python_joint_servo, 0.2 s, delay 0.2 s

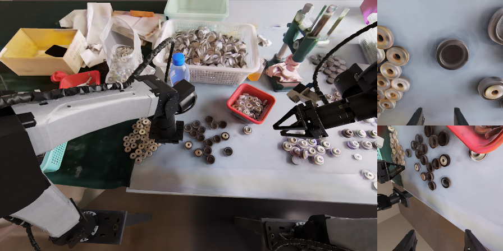R joints -11 94 71 -79 -44 -15, 264 -242 151, -1 71 -71, 0 -71 -71, 52. L joints -41 111 80 -62 0 -41, 259 87 46, -4 3 -100, 0 -100 -3, 32. Camera 55 2 550, 47 4 -88, 4 -100 -2
right.servo_j([-0.189, 1.632, 1.247, -1.385, -0.761, -0.270])
right.gripper.move(0.052)
left.servo_j([-0.710, 1.930, 1.388, -1.076, 0.002, -0.715])
left.gripper.move(0.032)

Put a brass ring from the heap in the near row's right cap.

left.servo_j([-0.561, 1.845, 1.291, -1.032, 0.000, -0.720])
